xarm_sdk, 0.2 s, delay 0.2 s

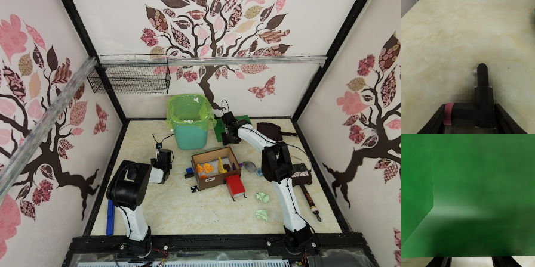R 523 -102 47, 38 2 -92, 13 -99 3, 46. L 421 289 20, 73 29 -61, 26 -96 -14, 56. Camera -124 62 889, 64 0 -76, -2 -100 -1
right.set_servo_cartesian([522.8, -102.0, 47.1, 178.2, -22.6, 7.9])
right.set_gripper_position(423)
left.set_servo_cartesian([420.5, 289.4, 20.3, -167.0, -50.9, 4.9])
left.set_gripper_position(517)

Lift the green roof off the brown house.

right.set_servo_cartesian([520.1, -91.7, 16.1, 179.7, -21.6, 9.1])
right.set_gripper_position(0)
left.set_servo_cartesian([420.6, 289.3, 20.2, -167.2, -51.0, 4.9])
left.set_gripper_position(142)
